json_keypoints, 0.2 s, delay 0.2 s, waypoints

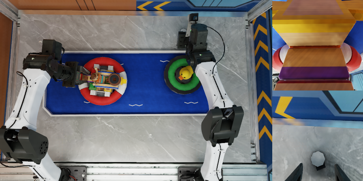R 652 -245 38, 72 2 -69, 3 -100 1, 53. L 430 207 72, -4 -50 -87, 99 -11 2, 31. Camera 301 -10 860, 10 -1 -100, 1 -100 1
{"right": {"points": [565.1, -247.1, 121.4, 650.4, -208.2, 37.9, 652.8, -281.6, 38.6]}, "left": {"points": [434.4, 266.5, 175.9, 455.3, 203.8, 72.6, 404.9, 209.2, 71.6]}}

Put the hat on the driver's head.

{"right": {"points": [562.8, -247.7, 116.2, 647.0, -207.5, 32.3, 650.1, -281.2, 32.4]}, "left": {"points": [434.2, 266.3, 175.9, 439.6, 205.1, 72.3, 419.8, 207.2, 71.9]}}
